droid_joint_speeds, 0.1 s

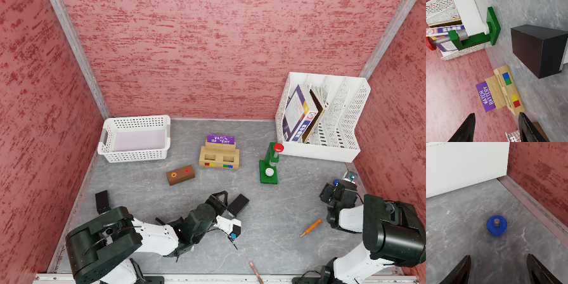R joints -15 93 21 38 13 10, 338 -444 35, 71 -45 -54, -53 -85 1, 68. L joints -58 87 23 43 -24 95, 264 23 105, 81 -49 -33, -15 38 -91, 49. Camera -128 71 884, 64 -2 -77, 0 -100 2

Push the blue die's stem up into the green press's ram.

[-0.02, -0.01, 0.03, -0.07, -0.03, -0.01, 0.27, 0.00, 0.00, 0.00, 0.00, 0.00, 0.00, 0.46]
